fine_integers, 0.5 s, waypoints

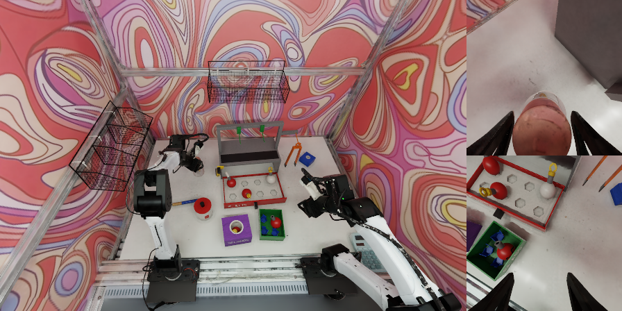R 206 -231 175, 49 27 -83, 49 -87 1, 64. L 483 258 90, 47 -29 -83, -59 -80 -5, 71. Camera -140 69 891, 64 -1 -77, -2 -100 -1
20632,-23119,17509,-27778,-7340,-8597,6362,48273,25796,8990,27346,-9266,8473,7116

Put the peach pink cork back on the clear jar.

20626,-23094,17525,-27763,-7347,-8611,6460,48579,25659,10696,27123,-9396,9112,7240
